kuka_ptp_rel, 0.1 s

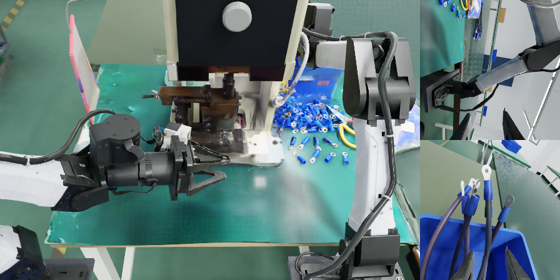R joints 3 129 96 12 14 -21, 647 -317 161, 92 -19 -35, -3 -91 41, 34. L joints -61 70 26 34 20 -94, 132 -48 208, 15 -98 -15, 15 -13 98, 34. Camera -252 -15 708, 67 -2 -74, -2 -100 2

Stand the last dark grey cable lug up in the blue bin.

R: PTP_REL {A1 -0.49, A2 -3.13, A3 -0.84, A4 -4.06, A5 -1.25, A6 1.97}
R: GRIP(36.2)
L: GRIP(33.8)
